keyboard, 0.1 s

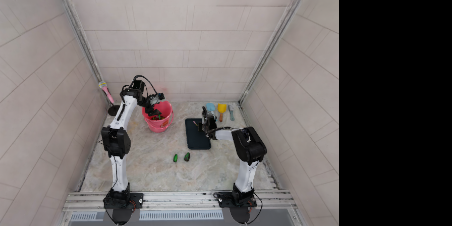R 247 855 613, -9 65 75, -99 0 -12, 27. L -65 655 596, 67 70 26, -17 -20 96, 78. Camera 892, 0 76 65, 100 0 0

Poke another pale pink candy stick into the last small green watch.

R> f4 s1 L> d4 s17 k1 e2 j1
